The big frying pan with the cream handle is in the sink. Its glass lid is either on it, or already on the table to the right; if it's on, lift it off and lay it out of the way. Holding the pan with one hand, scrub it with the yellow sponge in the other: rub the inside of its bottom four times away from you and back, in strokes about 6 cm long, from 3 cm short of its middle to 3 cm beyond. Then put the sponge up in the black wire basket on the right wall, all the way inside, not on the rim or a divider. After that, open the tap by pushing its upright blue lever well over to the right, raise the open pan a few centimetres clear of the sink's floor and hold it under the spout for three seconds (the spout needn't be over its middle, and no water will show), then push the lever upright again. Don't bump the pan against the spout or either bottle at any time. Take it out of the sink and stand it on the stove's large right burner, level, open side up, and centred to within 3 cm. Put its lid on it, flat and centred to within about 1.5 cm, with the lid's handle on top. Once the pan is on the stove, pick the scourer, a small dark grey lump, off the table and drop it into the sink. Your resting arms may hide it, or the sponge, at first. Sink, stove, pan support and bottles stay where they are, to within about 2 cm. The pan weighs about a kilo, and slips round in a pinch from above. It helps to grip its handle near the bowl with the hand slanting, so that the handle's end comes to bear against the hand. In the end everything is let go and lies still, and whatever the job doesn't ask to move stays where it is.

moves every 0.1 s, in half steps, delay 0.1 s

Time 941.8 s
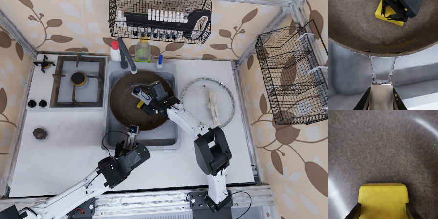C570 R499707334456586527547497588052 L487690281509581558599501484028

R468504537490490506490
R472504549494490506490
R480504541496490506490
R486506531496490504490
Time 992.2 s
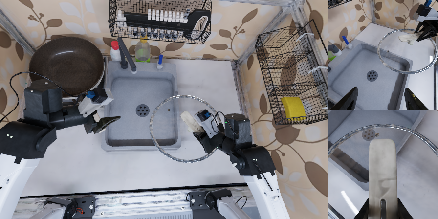C570 R552659289459582540574505567035 L477630298579551534540499408066

R393402519529434523490 L576492456501566486500
R393402513527432525490 L574492453501566486500
R391398509527432527490 L572492451499566486500
R396400507527434529490 L552494456497550488500
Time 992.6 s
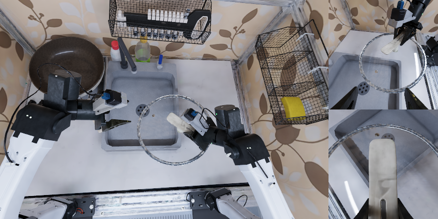C570 R541656289449582527554506584035 L488630295587548511513501401066

R404404503525440531490 L530496461494532490500
R414412502521448531490 L514494467492520490500
R432418503519460529490 L511490475492514490500
R438420501519464531490 L511490479490512492500
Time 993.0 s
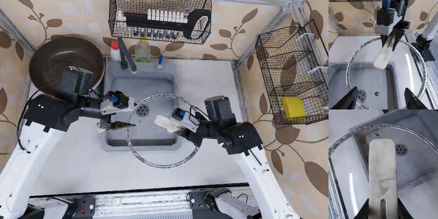C570 R531652290443581515533505594034 L492631293588547500499502400066

R442422499517468531490 L511492481490510492500
R440422499517468531490 L509492484492508494500
R438422501514468533490 L508496490494506496500
R438422501514470533490 L504498496
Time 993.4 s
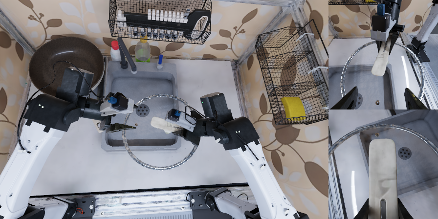C570 R528651289442581511524505597034 L493630291590544496495500400066

R440424499512470533490
R440424497512470533490
R446426495510474535490
R452428496510480535490
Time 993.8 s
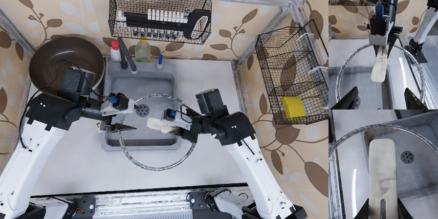C570 R525650290442581506517505598034 L493630290590543494494498400066

R458428496510484533490
R458430498510484533490
R458428500510484533490
R458430500512486533490
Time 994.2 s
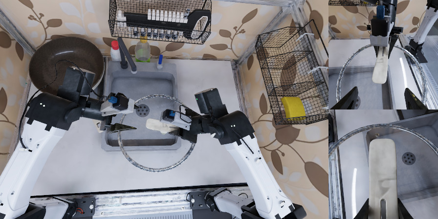C570 R524650289441581505515505599034 L493630290590543494494498400066

R460434498510486533490
R466450494505488528490
R472462491503490522490
R478472491501492518490
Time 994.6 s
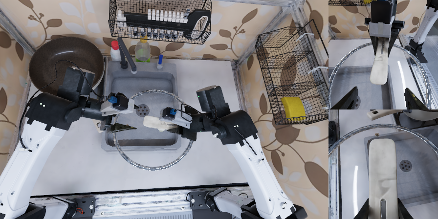C570 R521644290435576507512501599034 L493630290590543494494498400066

R484480491499494514490
R490486494500496510490
R496490494500498506490
R500494496
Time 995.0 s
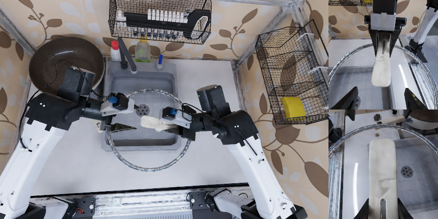C570 R519642290431572505509502600034 L493630290590543494494498400066

R502496498
R502498498
hold
hold
hold
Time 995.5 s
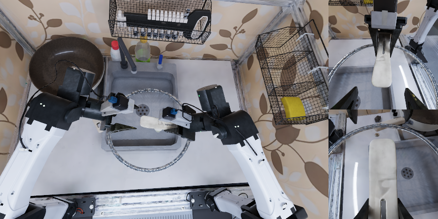C570 R519641289430571504508502600034 L493630290590543494494498400066

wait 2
R502504500
R502504502
R502504502 L518518499500500504500
R502504500 L534530496500502508500
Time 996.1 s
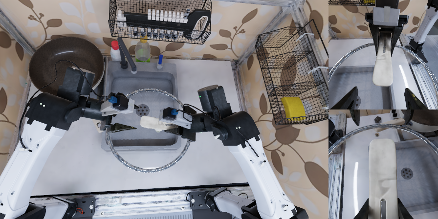C570 R519641289430571505508501600034 L493630290590544494494499400066

R502504500 L538536494500502510500
R502504500 L536540496498500510500
R502504502 L528540501496498508500
R502504500 L524538503496498506500
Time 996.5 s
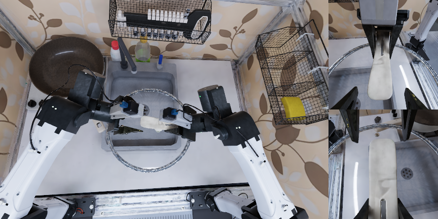C570 R519641289430571505508501600034 L499633289588547493491501400066

R502504500 L522532501496498506500
R500504500 L520528501496498504492
R500504500 L518526501496498504492
R500504500 L516526501494498502500
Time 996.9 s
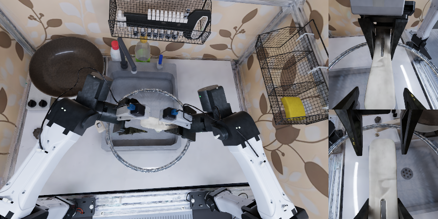C570 R519641289430571505508501600034 L503636289587549493491501400058

R502504500 L516526501494498502500
R502504500 L516526499494498502500
L512520499494498502500
L508516498494498502500
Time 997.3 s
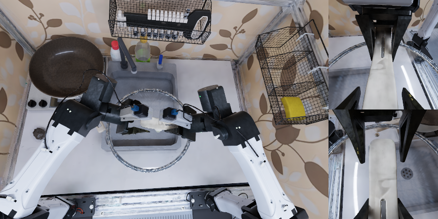C570 R519641289430571505508501600034 L505638289587549493491501400058

L504514500
L502514500
L502514498
L502514498
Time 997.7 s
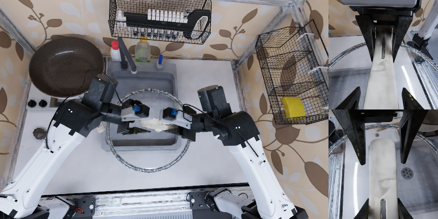C570 R519641289430571505508502600034 L505638289587549493491500400058

L502512498
L502508498
hold
hold
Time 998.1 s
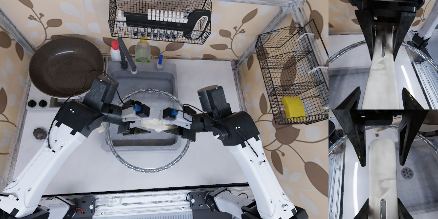C570 R519641289430571505508502600034 L505640289586550492492498400058

hold
hold
L500500500502500500460
L500500500502500500460
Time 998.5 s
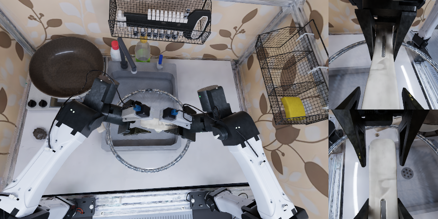C570 R519641289430571505508502600034 L505640289586550492492498400049

L500498500500500500461
L500498500502500500462
L500498500502500500462
L500498500502500500462
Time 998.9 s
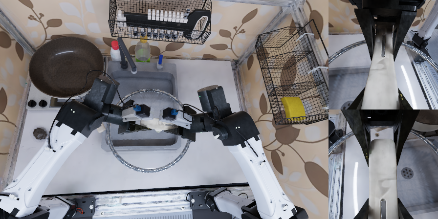C570 R519641289430571505508502600034 L505640289586550492492498400038

R500500502500500500540
R500500502500500500540
R502502500500500498533
R510526498491504488500 L504468496507504488490
R512542501487504483500 L508442494511508481490
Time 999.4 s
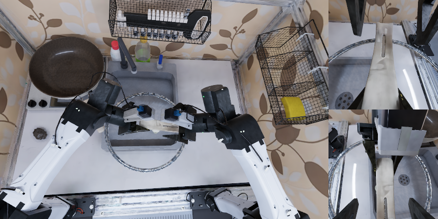C570 R517636289425565507506496600073 L504648289582557492496492400038

R514544503487506483500 L510438492513508479490
R512538503489504485500 L510438492511508479490
R528506503492508494500 L508440490511508481490
R544472500496512502500 L506446490509508482490
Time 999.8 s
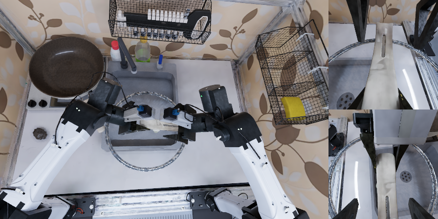C570 R518639289428569505507500600073 L504647290583556493496494400038

R548450498500514508500 L504458490505506486490
R548444496504516510500 L474472493502498492490
R543446488503514512500 L444486495498488498490
R543448486503516514500 L416494496498482502490
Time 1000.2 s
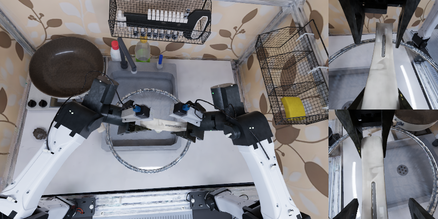C570 R526636291429569511516502599073 L504638288587549494493500400038

R529458489503512512500 L428510497494484506490
R528468491503514512500 L430522495490484508490
R530480495502518510500 L430532495486486509490
R540488500502526510500 L416534492484482509490
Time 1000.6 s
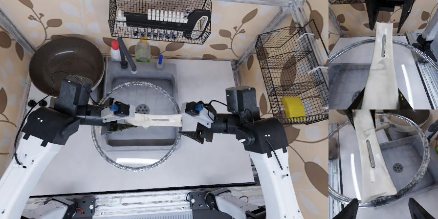C570 R532631291428567518524500597073 L492631288588546504502505400038

R528490499502520508500 L432534495484486509490
R528496505502522508500 L430532497486484507490
R533502512504526506500 L430532497484484507490
R543510516504532504500 L418532498482482505490
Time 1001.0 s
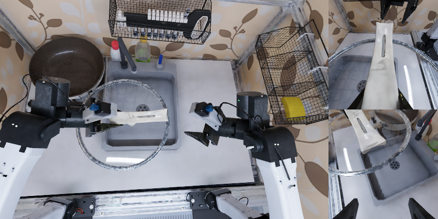C570 R538631290429566525535502594073 L480629289587547513512505401038

R531502514506526504500 L436536499482486505490
R531498516508526504500 L438536503482486505490
R537502520506530502500 L434536507482484503490
R547508520506534502500 L421532510480482503490
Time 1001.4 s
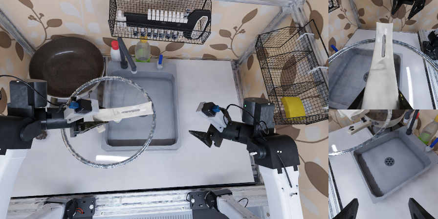C570 R544634291432565534547503588073 L469629291585547522522505403038

R535502518506526502500 L437530509482484503490
R535502518506528502500 L441528513484484501490
R539502520508530502500 L441532521482484499490
R549508520506534502500 L427532529480480499490
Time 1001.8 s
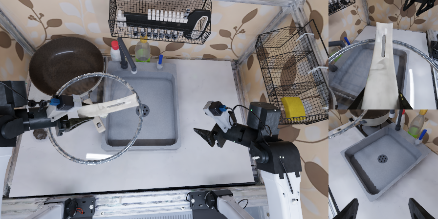C570 R550636292437565543558503581073 L458629293582548531532506405038

R537500516508526502500 L441532525480484499490
R537500518508528502500 L442538533480484499490
R539504518508530502500 L442546537478482497490
R549508520508536502500 L432546547476478495490
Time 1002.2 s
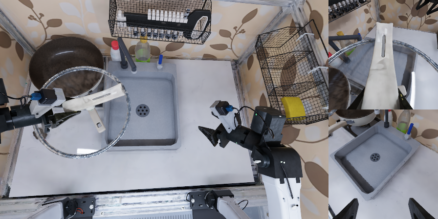C570 R556638294444565551569503573073 L448627298578548540542508410038

R537500518508528500500 L444544539478482495490
R523492515508518500500 L446544549480480495490
R511488513508510500500 L443544555480480495490
R508490510508506502500 L433544569480474495490
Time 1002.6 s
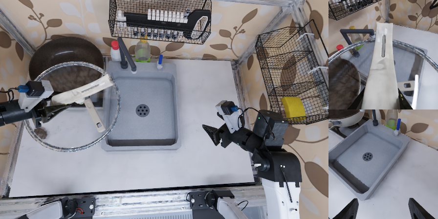C570 R560639294450566557576503565073 L439628303574547547550507414038

R506490510508504502500 L441544557480478495490
R506490508508504502500 L439546561482476495490
R504492506506502500500 L439548565480476497490
R502494502 L428548579482472497490
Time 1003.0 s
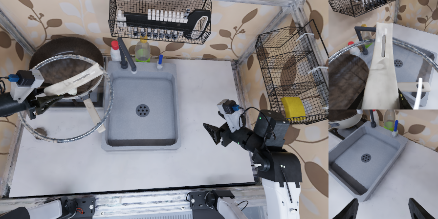C570 R561639295451564559577502563073 L432629310571546553558505419038

L437550567482474499490
L437556571482472501490
L436560575482470501490
L430560589484466501490
